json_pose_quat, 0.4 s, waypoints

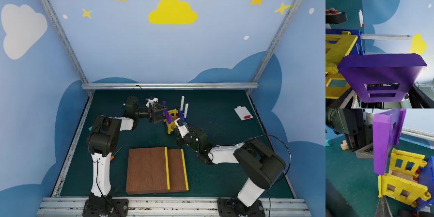R 352 -20 115, 72 60 -34, 64 -77 0, 0. L 430 34 166, 2 -100 -3, 5 -3 100, 75. Camera -126 36 892, 63 1 -78, 0 -100 -1
{"right": {"position": [0.352, -0.020, 0.115], "rotation": [0.196, -0.770, -0.277, -0.540], "gripper": 0.000}, "left": {"position": [0.430, 0.034, 0.166], "rotation": [0.697, 0.717, 0.027, -0.009], "gripper": 0.075}}

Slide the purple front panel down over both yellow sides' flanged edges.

{"right": {"position": [0.351, -0.020, 0.115], "rotation": [0.196, -0.772, -0.275, -0.539]}, "left": {"position": [0.431, 0.034, 0.162], "rotation": [0.700, 0.714, 0.011, 0.010], "gripper": 0.034}}
